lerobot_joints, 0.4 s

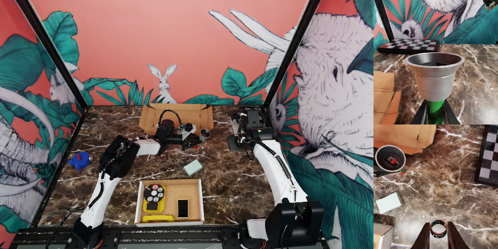R joints 4 77 71 -53 -3 -5, 330 -270 193, 49 8 -87, 17 -99 1, 20. L joints -33 141 90 34 52 13, 426 -133 79, 6 -98 -17, -100 -6 0, 21. Camera -126 -58 870, 64 -1 -77, -1 -100 0
{"right_j1.pos": 4.3, "right_j2.pos": 76.6, "right_j3.pos": 70.7, "right_j4.pos": -53.4, "right_j5.pos": -2.9, "right_j6.pos": -4.6, "right_grip.pos": 21, "left_j1.pos": -33.2, "left_j2.pos": 140.6, "left_j3.pos": 90.5, "left_j4.pos": 33.8, "left_j5.pos": 52.2, "left_j6.pos": 13.4, "left_grip.pos": 22}

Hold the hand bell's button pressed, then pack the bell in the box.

{"right_j1.pos": 4.3, "right_j2.pos": 76.6, "right_j3.pos": 70.7, "right_j4.pos": -53.4, "right_j5.pos": -2.9, "right_j6.pos": -4.6, "right_grip.pos": 17, "left_j1.pos": -32.9, "left_j2.pos": 142.2, "left_j3.pos": 88.8, "left_j4.pos": 35.7, "left_j5.pos": 52.5, "left_j6.pos": 13.7, "left_grip.pos": 0}
